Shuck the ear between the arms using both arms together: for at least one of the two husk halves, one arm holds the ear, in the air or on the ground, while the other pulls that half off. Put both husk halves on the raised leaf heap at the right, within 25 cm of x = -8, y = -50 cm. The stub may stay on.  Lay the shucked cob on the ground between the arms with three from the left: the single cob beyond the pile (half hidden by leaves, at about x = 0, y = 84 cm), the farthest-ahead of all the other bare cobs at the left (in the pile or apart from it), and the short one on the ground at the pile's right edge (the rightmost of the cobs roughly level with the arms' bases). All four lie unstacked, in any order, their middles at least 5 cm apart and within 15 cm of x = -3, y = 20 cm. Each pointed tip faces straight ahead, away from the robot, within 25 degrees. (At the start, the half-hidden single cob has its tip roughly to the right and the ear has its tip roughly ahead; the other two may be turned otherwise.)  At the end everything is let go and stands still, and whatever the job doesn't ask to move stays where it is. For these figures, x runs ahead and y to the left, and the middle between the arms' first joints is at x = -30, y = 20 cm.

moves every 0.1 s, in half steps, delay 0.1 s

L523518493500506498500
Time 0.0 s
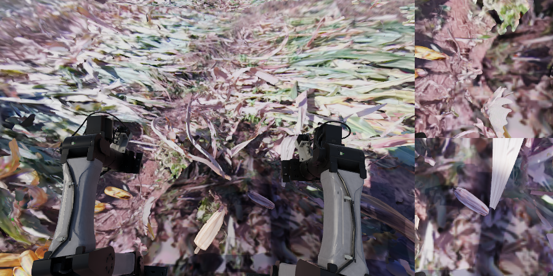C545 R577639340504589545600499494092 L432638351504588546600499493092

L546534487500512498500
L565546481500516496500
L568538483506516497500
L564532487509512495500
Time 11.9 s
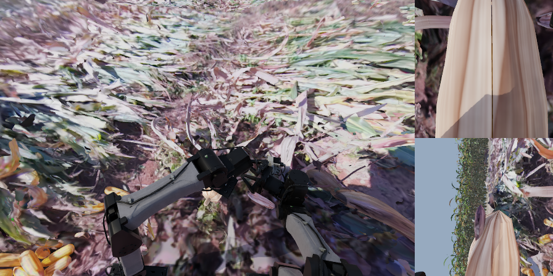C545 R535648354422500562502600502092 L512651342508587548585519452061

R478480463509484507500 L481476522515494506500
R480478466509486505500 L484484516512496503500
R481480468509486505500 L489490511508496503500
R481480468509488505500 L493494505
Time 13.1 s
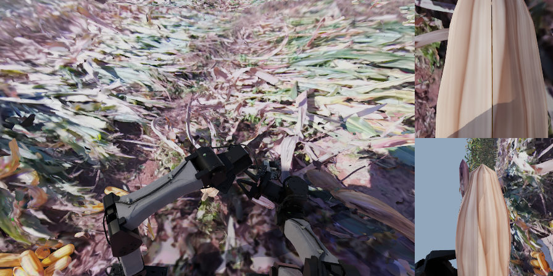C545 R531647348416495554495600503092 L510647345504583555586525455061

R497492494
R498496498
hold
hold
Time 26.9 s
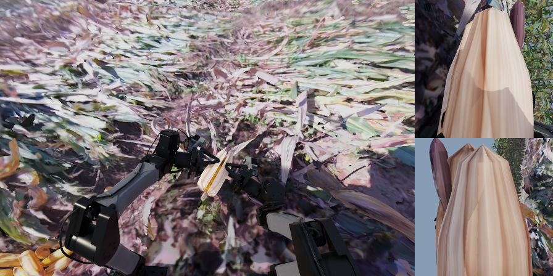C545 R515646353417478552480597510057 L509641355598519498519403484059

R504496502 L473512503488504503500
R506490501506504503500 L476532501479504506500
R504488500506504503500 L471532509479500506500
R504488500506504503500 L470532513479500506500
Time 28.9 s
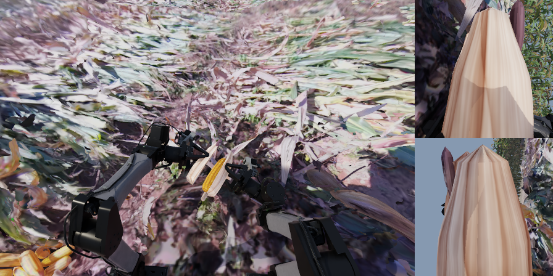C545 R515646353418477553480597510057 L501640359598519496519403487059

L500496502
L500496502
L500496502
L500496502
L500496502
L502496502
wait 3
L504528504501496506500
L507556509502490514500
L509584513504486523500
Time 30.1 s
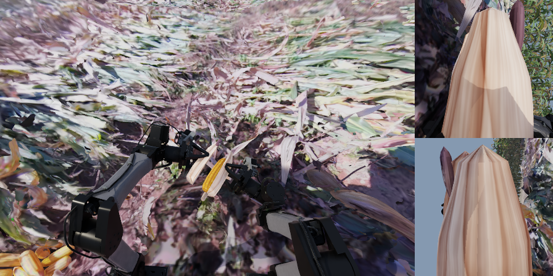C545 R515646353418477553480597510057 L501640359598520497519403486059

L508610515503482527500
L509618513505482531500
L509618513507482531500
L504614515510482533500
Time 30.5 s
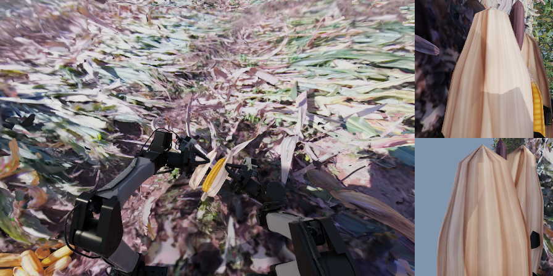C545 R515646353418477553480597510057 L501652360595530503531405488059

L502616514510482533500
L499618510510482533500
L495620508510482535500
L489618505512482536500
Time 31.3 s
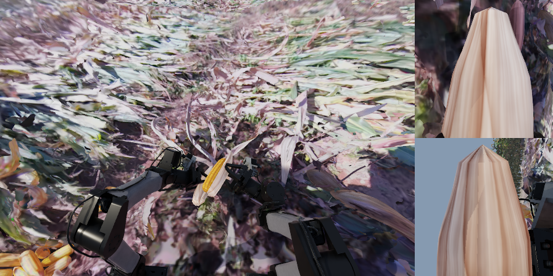C545 R515646353418477553480597510057 L499681360580557518559420491059

L468608496516484540500
L463606492516484540500
L461600490518484540500
L455598487517484542500
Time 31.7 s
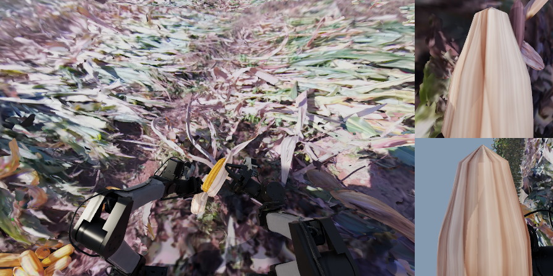C545 R515646353418477553480597510057 L495696357568569525572432492059

L451594486519486544500
L443588486519486544500
L439586483519486544500
L434580479521486545500
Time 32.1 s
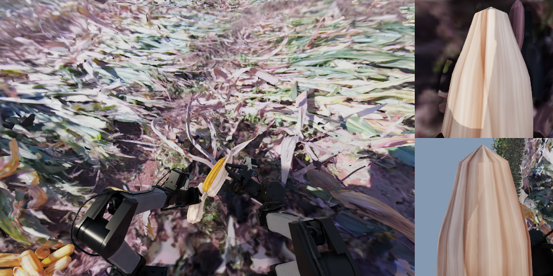C545 R515646353418477553480597510057 L489708353553579531584447492059

L430576476521486547500
L430574476521486547500
L434570481521488545500
L449552490518490534500
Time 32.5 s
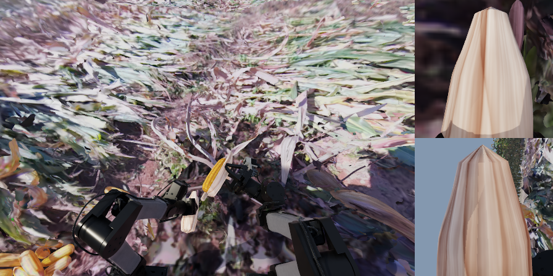C545 R515646353418477553480597510057 L482718349538585536592462493059

L466550496511494525500
L479544504508496519500
L488550499502498516500
L490534499505498513500
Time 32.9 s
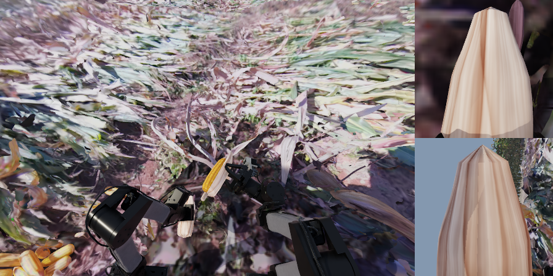C545 R515646353418477553480597510057 L477727347526588539596474494059

L496524504505498511500
L497518510505498509500
L497520508503498508500
L497514508505498509500
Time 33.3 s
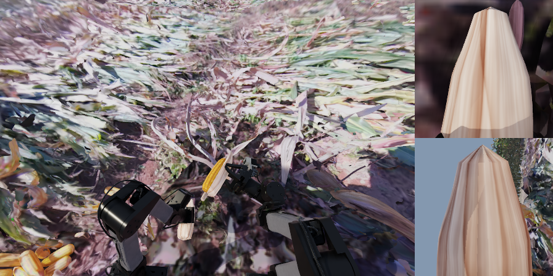C545 R515646353418477553480597510057 L477733345523591535597477494059

L497512506505498509500
L497514506505500509500
L498518504503500508500
L496520504503498510500
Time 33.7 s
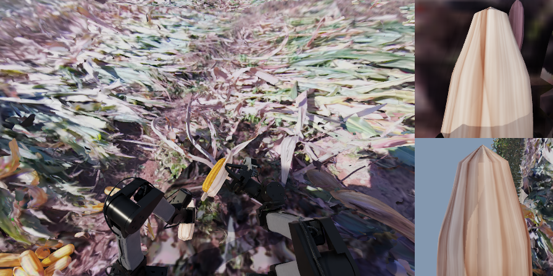C545 R515646353418477553480597510057 L478735346522592533597478494059

L496514504505498509500
L496508504505498509500
L494504503507498507500
L492502503507498507500
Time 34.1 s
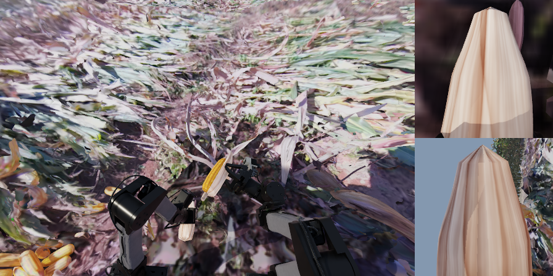C545 R515646353418477553480597510057 L478737346522592532598479494059

L492504501505498507500
L490504501505498509500
L490504499505498507500
L492504499503498506500
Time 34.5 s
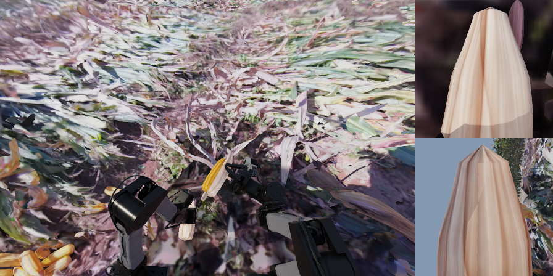C545 R515646353418477553480597510057 L478736346520592534598481494059

L492504497
L491506493
L493504493
L495504491
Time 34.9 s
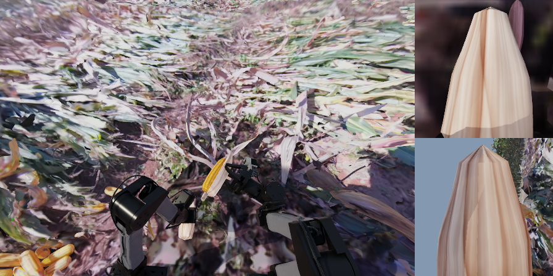C545 R515646353418477553480597510057 L478736347518592536598483494059

L497504494
L498502496
hold
hold
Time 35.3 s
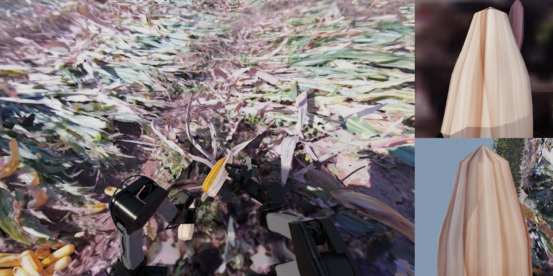C545 R515646353418477553480597510057 L477737347518592535598483494059

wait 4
L500502498498500498514
L498502498498500500514
L500502498498500500510
hold
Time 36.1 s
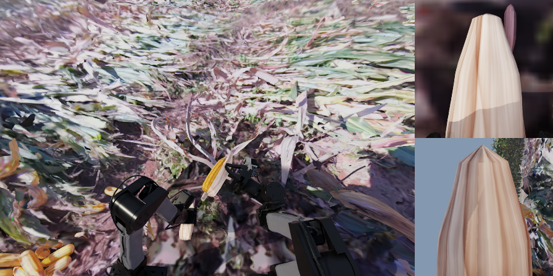C545 R515646353418477553480597510057 L477737346518592535598483494072

hold
hold
L496472500507498493500
L492444503515496488500
L499416510520498480500
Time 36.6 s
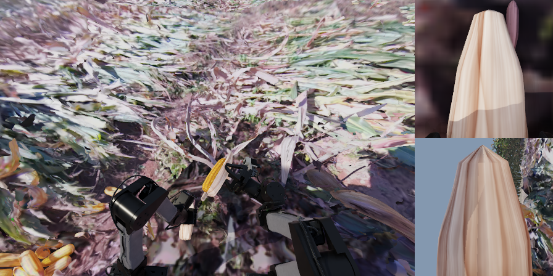C545 R515646353418477553480597510057 L476737345518592535598483494072

L513398528523498474500
L534406534508506469505
L545426525489516469505
L556430522478524465500
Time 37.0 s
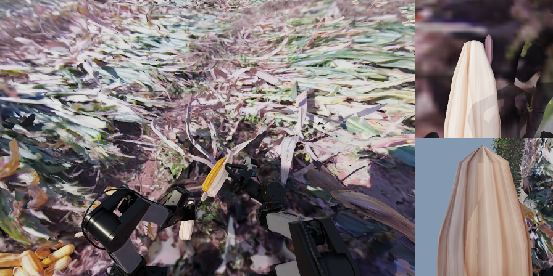C545 R515646353418477553480597510057 L478724348528586543596472493075

L563418527480528464500
L556410520480530462500
L549406514478532461500
L539400508480532462500
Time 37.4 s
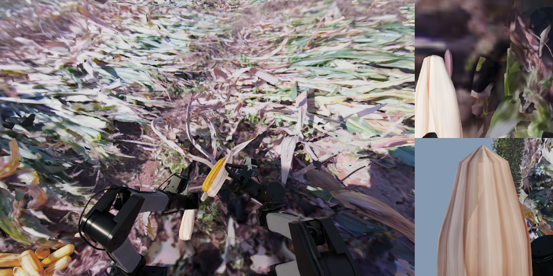C545 R515646353418477553480597510057 L486714354546584531589455490076

L533396508482530462500
L528396499484530462500
L525394497484530462500
L523392494486528462500
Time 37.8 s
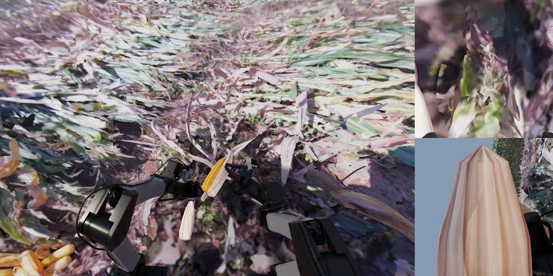C545 R515646353418477553480597510057 L490701358562576519579440486076

L521390494488526460500
L517394488486524462500
L516396486486524462500
L516392484486522462500
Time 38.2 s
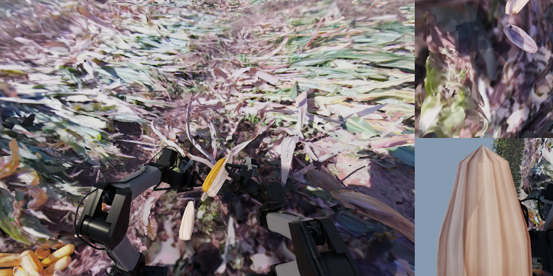C545 R515646353418477553480597510057 L492687360575566509567427484076

L516390484488522460500
L514388479490520461500
L514388479491520459500
L515386477491518459500
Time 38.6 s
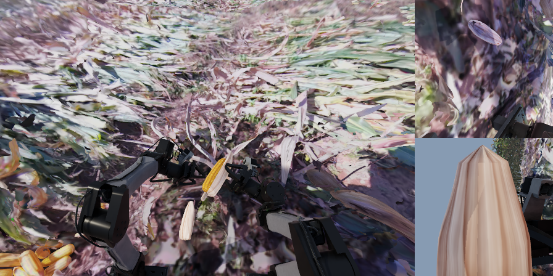C545 R515646353418477553480597510057 L494673359584554501553417484076

L515384477493518459500
L513384473493516459500
L513382471495514459500
L511382471493514457500
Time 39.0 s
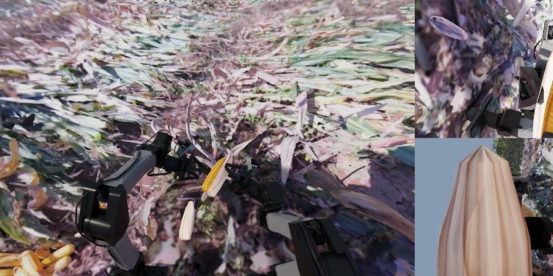C545 R515646353418477553480597510057 L496659358591540494539409484076

L509376471495512457500
L507394477498510466500
L500418480499506476500
L498434484502504482500
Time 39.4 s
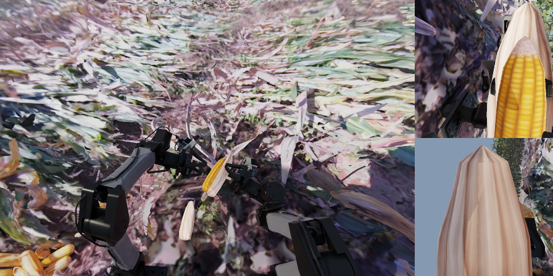C545 R515646353418477553480597510057 L498650356595527488526404487076

L496442485504504484500
L496444485506502487500
L495446487506502487500
L495452489507502489500
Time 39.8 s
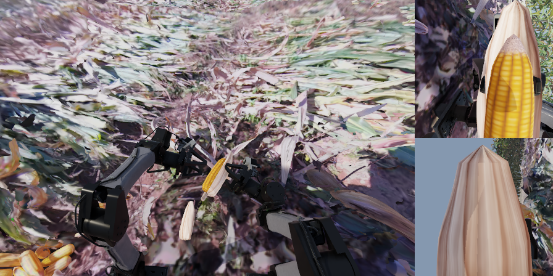C545 R515646353418477553480597510057 L498648355596524487523403488076

L497468494505502492500
L498488496
hold
L500506500
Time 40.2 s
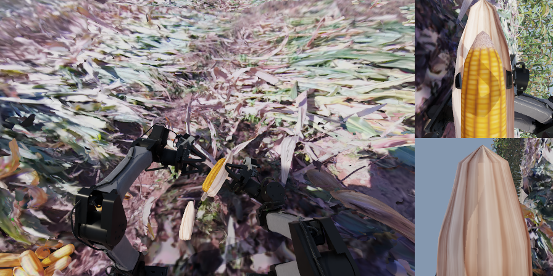C545 R515646353418477553480597510057 L498642354597520487518403485076

L500506500
L500506500
L500506502
L500506502
L500506502
L500506502
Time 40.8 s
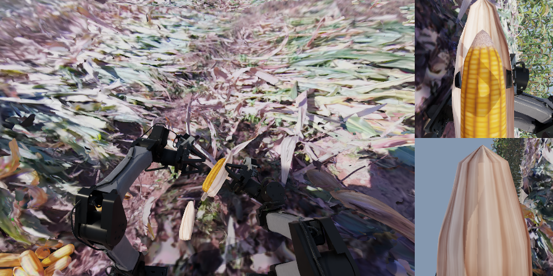C545 R515646353418477553480597510057 L498642354597520487518403485076

L500506502
L500506502
L515510490
L530514479
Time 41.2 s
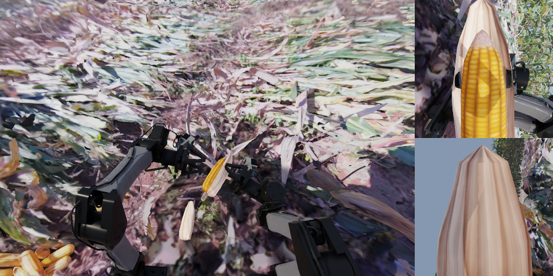C545 R515646353418477553480597510057 L498642354597520487518403485076

L546516471
L557506474
L552500488508498501500
L542500499508494501500
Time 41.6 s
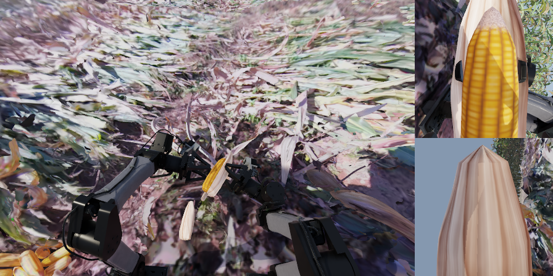C545 R515646353418477553480597510057 L503645348597520484518402489076

L538502504508494501500
L536504500506494501500
L528498501508494499500
L518496504508494499500
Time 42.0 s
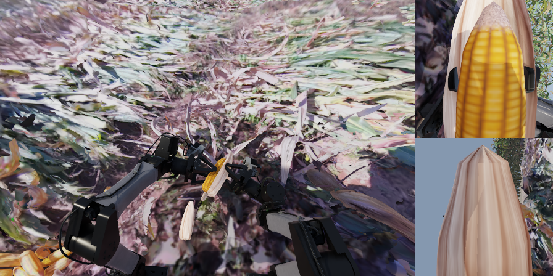C545 R515646353418477553480597510057 L508647346597520485519402489076

L511492507508494499494
L511492505508496499494
L510496503506496501488
L510496503506496501488
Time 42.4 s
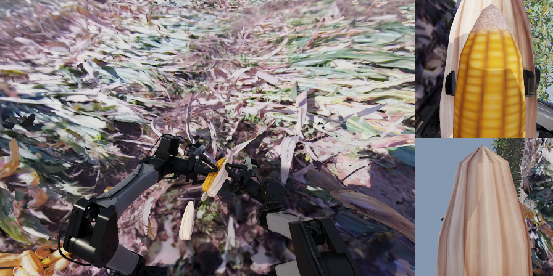C545 R515646353418477553480597510057 L509646347597520486518402488069

L508496503506498501488
L506498503504498500488
L502500502502498500488
L502496500504500498488
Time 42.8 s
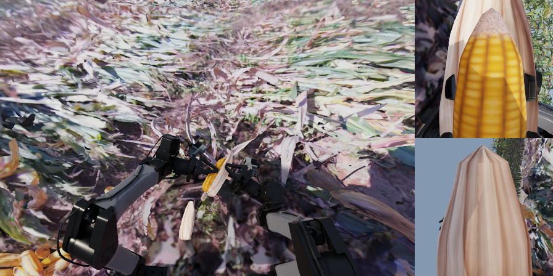C545 R515646353418477553480597510057 L509646347597521488520403487054

L502494500504502498488
L502494500504502498494
L502494500504502498494
L496492504504502498494
